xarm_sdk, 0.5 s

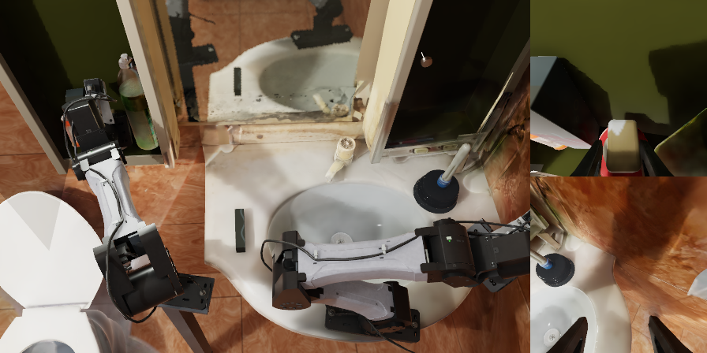R 97 -406 251, 49 -56 -67, -75 -67 0, 58. L 296 398 211, 78 30 -55, 34 -94 -3, 35. Camera -271 -38 1051, 49 8 -87, 15 -99 0
right.set_servo_cartesian([97.3, -405.5, 250.8, 179.9, -48.1, -48.2])
right.set_gripper_position(538)
left.set_servo_cartesian([295.8, 397.8, 210.5, -177.2, -56.3, 17.7])
left.set_gripper_position(324)

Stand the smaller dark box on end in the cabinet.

right.set_servo_cartesian([97.4, -405.6, 250.8, 179.8, -48.2, -48.1])
right.set_gripper_position(537)
left.set_servo_cartesian([241.6, 375.3, 234.7, -177.4, -53.3, 18.8])
left.set_gripper_position(319)
